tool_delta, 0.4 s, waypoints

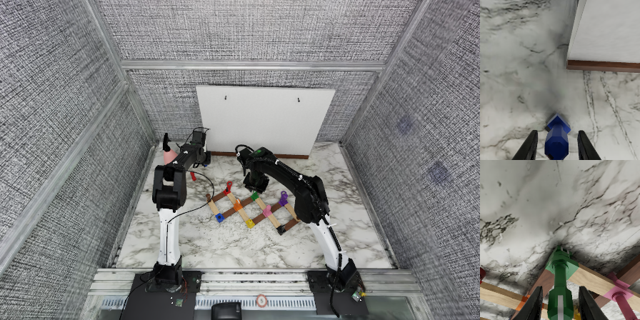R 73 816 480, 1 100 -1, 90 -1 -43, 36. L -197 837 688, 0 87 50, 100 1 -1, 39. Camera 886, 0 77 64, 100 0 0

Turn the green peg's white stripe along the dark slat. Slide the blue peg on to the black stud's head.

R501500494501501500499 L499500501500500500499
